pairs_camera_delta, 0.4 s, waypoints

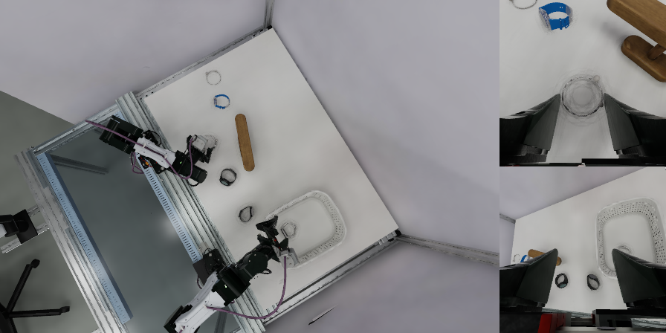R 105 212 1030, 75 -50 43, 42 87 27, 85. L -191 -103 1373, 51 -71 49, 83 55 -7, 68. Camera 1397, 1 -12 -99

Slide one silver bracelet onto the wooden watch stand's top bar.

R: position x=+0 y=+0 z=+0 | L: position x=+56 y=-72 z=-121 rotation rx=-24.2 ry=-4.7 rz=-10.5 grip=-14
